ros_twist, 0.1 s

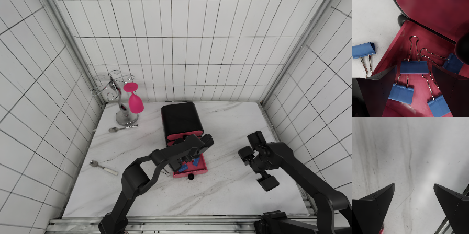R 219 -295 86, 8 -11 -99, -92 -39 -3, 69. L 313 30 44, 31 26 -92, 64 -77 0, 62. Camera -41 58 802, 64 0 -77, 0 -100 0

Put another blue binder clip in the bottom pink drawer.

right_twist: {linear: {x: 0.000, y: 0.000, z: 0.000}, angular: {x: 0.00, y: 0.00, z: 0.00}}
right_gripper: {position: 0.068}
left_twist: {linear: {x: 0.002, y: 0.002, z: -0.004}, angular: {x: 0.00, y: 0.00, z: 0.00}}
left_gripper: {position: 0.058}
